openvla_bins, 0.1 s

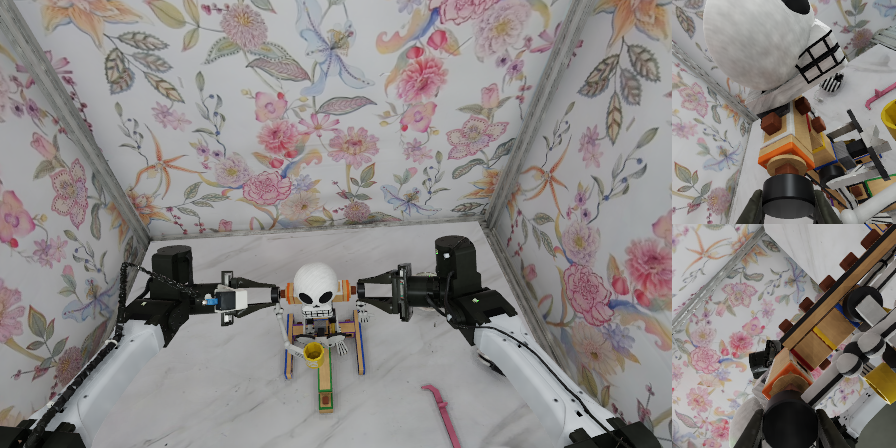R 57 130 688, -93 5 36, 5 100 -1, 31. L -130 140 689, 98 -1 21, 4 99 -14, 32. Camera 866, -2 -70 -72

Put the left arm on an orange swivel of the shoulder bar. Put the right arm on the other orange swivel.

128 128 128 128 128 128 0 128 128 128 128 128 128 0
